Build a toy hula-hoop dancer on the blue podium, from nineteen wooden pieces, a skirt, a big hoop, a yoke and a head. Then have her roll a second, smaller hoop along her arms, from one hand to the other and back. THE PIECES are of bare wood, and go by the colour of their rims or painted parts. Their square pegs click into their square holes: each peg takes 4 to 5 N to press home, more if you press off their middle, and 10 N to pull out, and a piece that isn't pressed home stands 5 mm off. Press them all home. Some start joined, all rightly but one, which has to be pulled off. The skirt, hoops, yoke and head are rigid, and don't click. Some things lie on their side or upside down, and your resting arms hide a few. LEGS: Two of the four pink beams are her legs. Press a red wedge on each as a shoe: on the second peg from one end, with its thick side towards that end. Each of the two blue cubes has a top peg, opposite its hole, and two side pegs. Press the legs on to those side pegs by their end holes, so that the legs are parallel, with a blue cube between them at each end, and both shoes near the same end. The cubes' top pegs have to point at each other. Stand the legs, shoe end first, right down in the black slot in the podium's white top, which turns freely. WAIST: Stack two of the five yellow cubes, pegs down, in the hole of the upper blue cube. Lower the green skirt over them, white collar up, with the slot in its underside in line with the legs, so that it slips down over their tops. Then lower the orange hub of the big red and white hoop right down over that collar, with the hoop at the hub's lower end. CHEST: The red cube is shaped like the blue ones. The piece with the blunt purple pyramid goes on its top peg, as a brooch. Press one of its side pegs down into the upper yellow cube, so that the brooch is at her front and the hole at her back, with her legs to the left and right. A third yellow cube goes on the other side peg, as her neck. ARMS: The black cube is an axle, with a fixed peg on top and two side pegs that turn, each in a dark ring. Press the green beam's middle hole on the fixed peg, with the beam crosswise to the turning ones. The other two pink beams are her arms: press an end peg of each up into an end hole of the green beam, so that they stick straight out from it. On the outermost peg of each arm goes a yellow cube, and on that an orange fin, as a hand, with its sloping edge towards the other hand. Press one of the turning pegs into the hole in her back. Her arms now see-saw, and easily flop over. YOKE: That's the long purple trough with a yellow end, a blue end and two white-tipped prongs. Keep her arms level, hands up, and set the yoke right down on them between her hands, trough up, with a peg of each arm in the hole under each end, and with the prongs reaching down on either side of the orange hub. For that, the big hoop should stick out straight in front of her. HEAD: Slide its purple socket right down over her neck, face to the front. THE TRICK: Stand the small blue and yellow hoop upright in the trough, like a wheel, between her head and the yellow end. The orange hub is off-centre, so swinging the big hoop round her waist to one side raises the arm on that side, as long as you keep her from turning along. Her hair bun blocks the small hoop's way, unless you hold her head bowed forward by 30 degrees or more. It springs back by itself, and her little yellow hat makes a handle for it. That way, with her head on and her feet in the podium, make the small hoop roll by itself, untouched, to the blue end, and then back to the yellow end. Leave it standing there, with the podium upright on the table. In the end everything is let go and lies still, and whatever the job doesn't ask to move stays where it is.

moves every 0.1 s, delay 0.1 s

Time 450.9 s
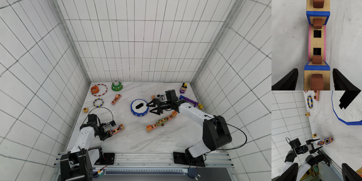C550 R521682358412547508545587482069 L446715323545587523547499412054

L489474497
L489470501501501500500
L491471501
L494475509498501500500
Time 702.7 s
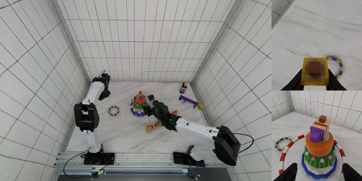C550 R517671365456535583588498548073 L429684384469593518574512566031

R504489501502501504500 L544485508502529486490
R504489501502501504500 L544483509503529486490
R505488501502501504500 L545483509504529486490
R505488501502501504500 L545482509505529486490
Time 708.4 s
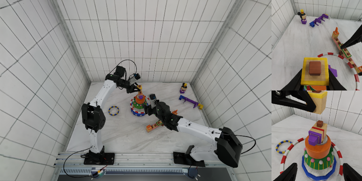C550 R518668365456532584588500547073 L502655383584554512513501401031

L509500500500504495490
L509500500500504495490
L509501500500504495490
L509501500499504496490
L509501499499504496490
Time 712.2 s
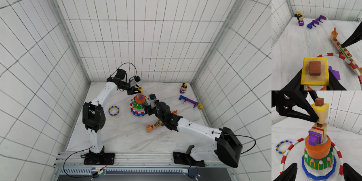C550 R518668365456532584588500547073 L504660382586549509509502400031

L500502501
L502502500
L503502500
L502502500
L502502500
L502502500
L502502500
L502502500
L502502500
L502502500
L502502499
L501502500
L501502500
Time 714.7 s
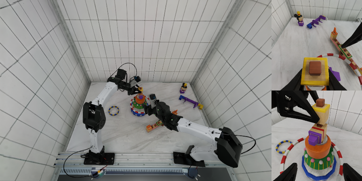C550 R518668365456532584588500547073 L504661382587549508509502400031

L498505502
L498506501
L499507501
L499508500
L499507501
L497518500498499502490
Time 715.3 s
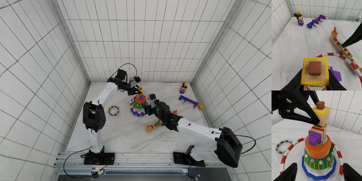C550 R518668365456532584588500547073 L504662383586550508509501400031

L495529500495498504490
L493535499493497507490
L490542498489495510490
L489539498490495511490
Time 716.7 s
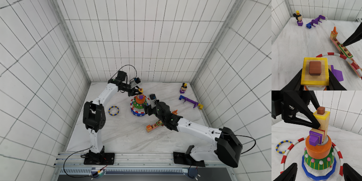C550 R518668365456532584588500547073 L505664383587548508508501400031

L497491500
L498494500
L498497500
L498500500
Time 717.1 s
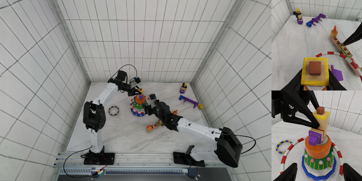C550 R518668365456532584588500547073 L504664383586550508509500400031

hold
hold
hold
L498500499
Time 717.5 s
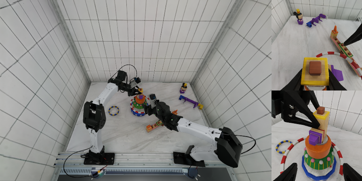C550 R518668365456532584588500547073 L504664383587550508509500400031

L498500500
L498500500
L498500500
L498500500
L497500500
L497500500
L498500499
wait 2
L498500500
L497500500501499501540
L497500501501499501540
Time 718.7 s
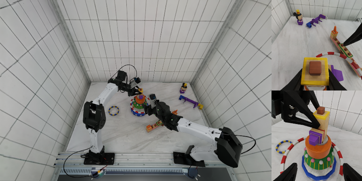C550 R518668365456532584588500547073 L505664383587549508509500400034

L494500500501499501536
L491496500502500500505
L486496498
L480495497
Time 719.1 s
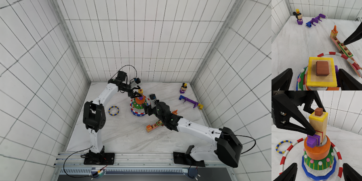C550 R518668365456532584588500547073 L504665383587549508508501400072

L476494497
L475492496
L479487495500500501484
L483481494500501500484
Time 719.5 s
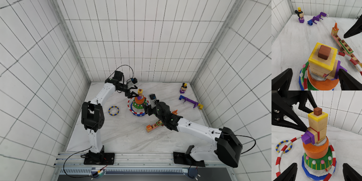C550 R518668365456532584588500547073 L498666383586550509509501400069

L492474494501502500490
L499470495
L504478496
L507488496
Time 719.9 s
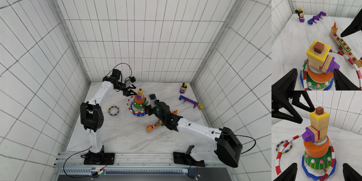C550 R518668365456532584588500547073 L495661383586551509509501400057

L508492498
L509493499
L511494500
L508494501
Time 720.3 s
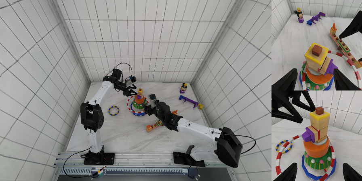C550 R518668365456532584588500547073 L497661382586551508508501400057

L505495502
L503495502
L502496502
L502496502
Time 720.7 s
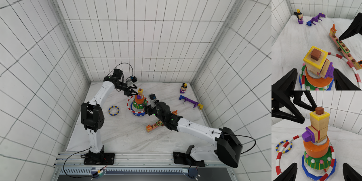C550 R518668365456532584588500547073 L498661382586551508508502400057

L502496502
L502496501
L502496501
L502496501
L502496501
L502496501
L502496501
L501496502
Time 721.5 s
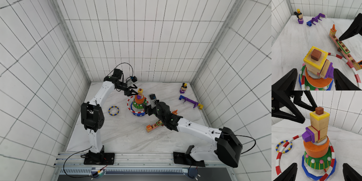C550 R518668365456532584588500547073 L498660382586550507508501400057

L501496502
L500497502
hold
hold
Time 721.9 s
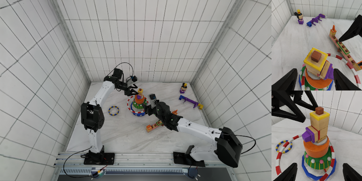C550 R518668365456532584588500547073 L498660382586550508508501400057

hold
hold
hold
hold
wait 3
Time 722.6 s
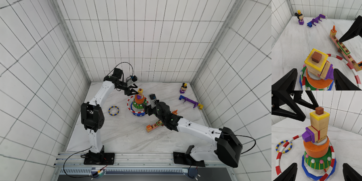C550 R518668365456532584588500547073 L498659382586550508508502400056

R508498501500502500500 L501498499498497503500
R515497502499503499500 L501495498498495506500
R526494503498505499500 L502493496497492508500
R536488504497507499500 L502493494496490509500
R542484502497507499500 L499493492496488509500
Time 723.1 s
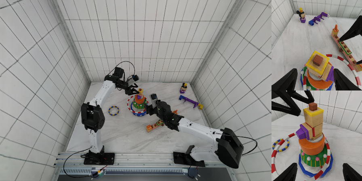C550 R522669366459535584590499544073 L500659382583554511512501401056

R544486500496507498500 L497489492498487508500
R539488499495506498500 L496484492500485507500
R534490498495505498500 L496486492500485507500
R525490497496503499500 L496492493500484507500
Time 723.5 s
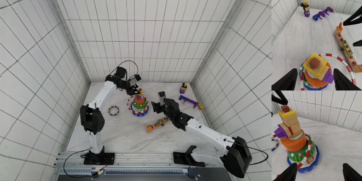C550 R536666367469539586594499535073 L501656380577561519523501403056

R518487497498502500500 L496496495500483507500
R509486498 L495499496500481506500
R503485499 L495496497501481505500
R500485500 L495494497502480503500
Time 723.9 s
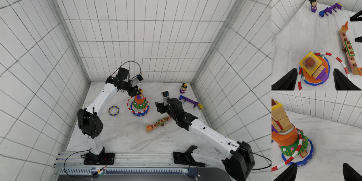C550 R542667366473544585595498531073 L502655378569567528537502407056

R500484501502499502500 L495492499504480502500
R499483501503499502500 L494494499504479501500
R499482501503499503500 L494494500505479500500
R499482501503500503500 L494494501505479499500
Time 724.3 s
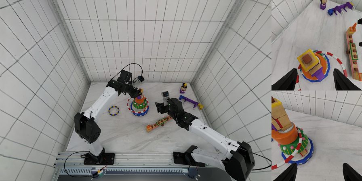C550 R543667365473545585595498532073 L502655376561569540552504414056

R499482502503500503500 L494493501506479498500
R499482502504500503500 L494492502507478496500
R499482502504500503500 L494492501507478495500
R499483502504500503500 L494492502508478494500
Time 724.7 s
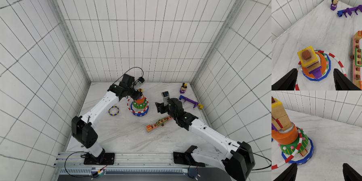C550 R542667365473546585595498532073 L503656374552568552566506425056

R499483502504500503500 L494492503508479493500
R499483502504500503500 L493493503508479493500
R499483502504500503500 L492493503509479492500
R499483502504500503500 L493494503509480491500
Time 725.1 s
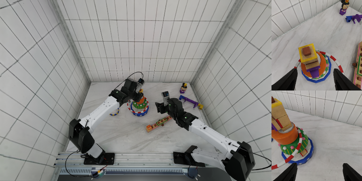C550 R542667365473545585595498532073 L503657373545564562577507437056

R499483502504500503500 L493494503509481490500
R500486501503500502500 L494495506509481490500
R500492501 L494497507509482490500
R500497501 L495497510508485491500
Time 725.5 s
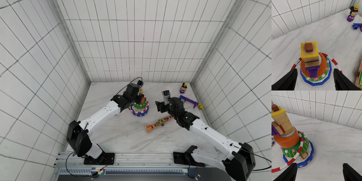C550 R542663366472542586595499532073 L504659372539558572586504450056

L495496511507489493500
L495494512507491494500
L496497510506493496500
L497503510504495497500
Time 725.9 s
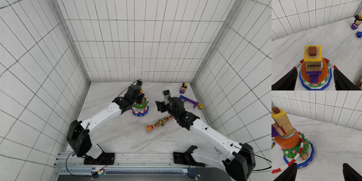C550 R542663366472542586595499532073 L504659374535553577590502457056

L498506510502496499500
L498507508502497499500
L497507506
L496504504501497500500
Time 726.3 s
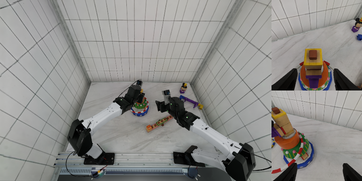C550 R542663366472542586595499532073 L505659376535551579591501459056

L496504504
R500502500 L496504503
R500502500 L496504504
L496504504
R499502500 L495504504
L496504504
R499502500 L496503503
R499502500 L496503503
R499502500 L495504504
L495504504
L495504504
L496503503
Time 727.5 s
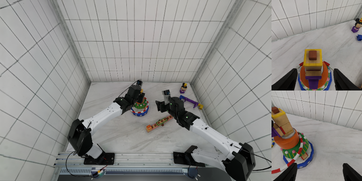C550 R542663366472542586595499531073 L505659376535551579591500459056

L496503503
L497503503
L497504502
L497504502
L499507508
L501509514
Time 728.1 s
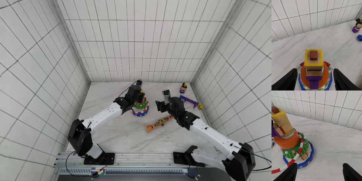C550 R542663366472542586595499531073 L504659376534551579592501460056

L501509513
L500506515502498500500
L500499515503498498500
L501497516504498498500
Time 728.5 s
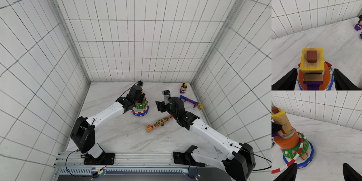C550 R542663366472542586595499531073 L506664379533553578592501460056

L501497514503499498500
L501495514503499498500
L501494513504499498500
L502494514504500498500
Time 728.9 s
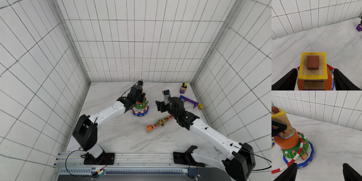C550 R542663366472542586595499531073 L506665381532552579592501461056

L502496513503500498500
L501496512503500499500
L501493509503500499500
L500492507503500499500
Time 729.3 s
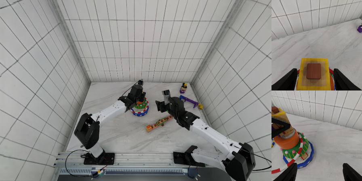C550 R542663366472542586595499531073 L507667384532552579592501462056

L500492506503500499500
L500493505503501499500
L500493505
L500493505
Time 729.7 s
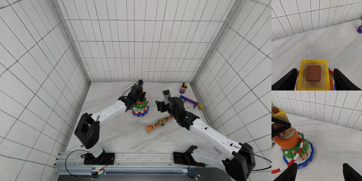C550 R542663366472542586595499531073 L507666384532551579592501462056

L499494505
L499494505
L499494505
L499494505
L499494505
L499495504
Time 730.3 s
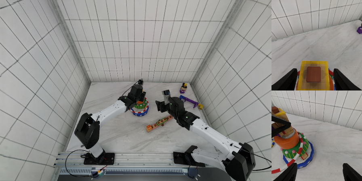C550 R542663366472542586595499531073 L507666384532551580592501462056

L499495504
L499495504
L499496504
L500496503
L500496503
L500496503
L500496503
L500496503
L500496503
L500496503
L500496503
L500497502
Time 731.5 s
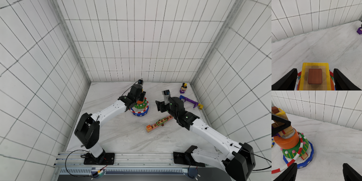C550 R542663366472542586595499531073 L507665385533550580592501462056

L500498502
hold
hold
L500500500500500500460
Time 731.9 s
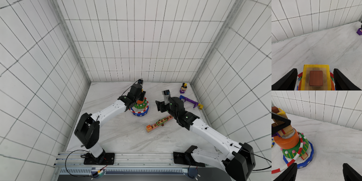C550 R542663366472542586595499531073 L507665385533549581592501462056

L500500500500500500460
L500500500500500500463
L500500500500499500470
L500500500500499500470
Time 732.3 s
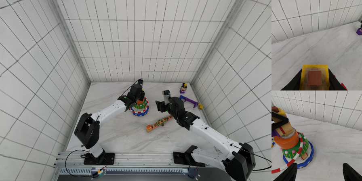C550 R542663366472542586595499531073 L507665385533549580592501461031

L500500500500499500470
L500500500499496500490
L501500499499493500490
L500501499499487500490
L497501500500482500490
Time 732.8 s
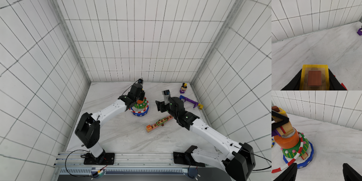C550 R542663366472542586595499531073 L507665386531550581593501463031

L495501500500477499490
L494501500500474499490
L493501499500473499490
L493501498500473499490
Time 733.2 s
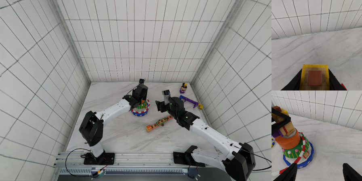C550 R542663366472542586595499531073 L508664386515550585598502481031

L492501497500475498490
L491501496501476498490
L492501495501481498490
L493500495501485499490
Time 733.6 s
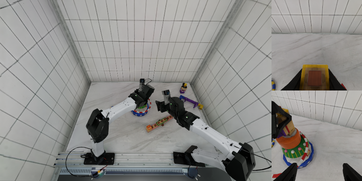C550 R542663366472542586595499531073 L508664387497550586600503502031

L494501495501490499490
L495500496501493499490
L496500496501495499490
L497500496501496500490
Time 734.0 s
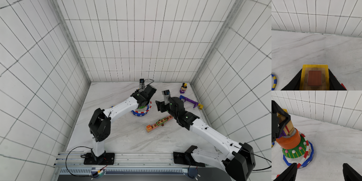C550 R542663366472542586595499531073 L507665387491550586600501510031

L498500497501496500490
L498500497501497500490
L498500497501497501490
L499500497502497501490
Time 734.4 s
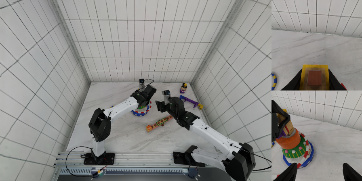C550 R542663366472542586595499531073 L507665387490551586599501510031

L498500497502497501490
L498500497502497501490
L498500497501497501490
L498500497501497501490
L498500497501497501490
L498500497502497501490
R509499497499501500500 L498500497502497501540
R518498494497503500500 L498500498501497501540
R531496489496505499500 L498496497501498500536
R541495485494507499500 L499492496500498501505
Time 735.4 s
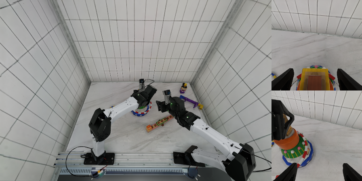C550 R545663366473543586595499530073 L507664387490550586599500512069

R532497486495505499500 L498494495
R530500485494505498500 L498490494
R530501483493505498500 L497490492499499503500
R529499484493505498500 L497486490498499503500
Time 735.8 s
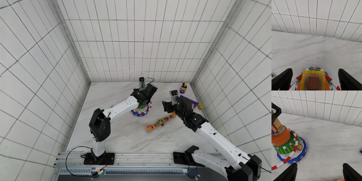C550 R555661362479546586597500524073 L507660387490548587599498512072

R525496486495504499500 L497483489498499504500
R513496490496502500500 L497481487498499504484
R507498493 L497483486497499505484
R503497495 L497491481496500505490
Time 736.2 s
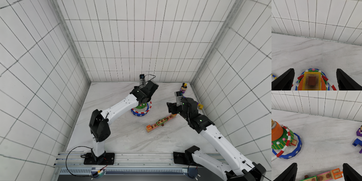C550 R562662359483550585598500519073 L508651386491547588599496512061

R503495496 L497496477496500505500
R503494497 L497508473496500506500
R503493498 L496512471497500505500
R503493498 L493517475498500504500
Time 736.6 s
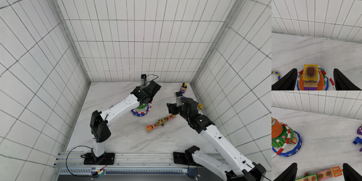C550 R562662359483552584598500520073 L510650381492549587599499510056

R503493498 L490518480499499503500
R503493498 L490510488
R503493498 L491504495
R503493498 L492502498
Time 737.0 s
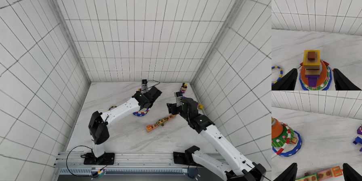C550 R562662359483552584598500520073 L510657377491551585600503509056

R502493498 L491502499
R501495499 L490502500
R501498499 L490501499
L490501500
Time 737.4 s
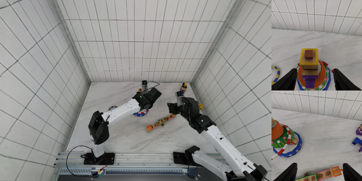C550 R562661358483551584598500519073 L511659377491551586600501509056

L489500502
L488499502
L489500500
L490501498
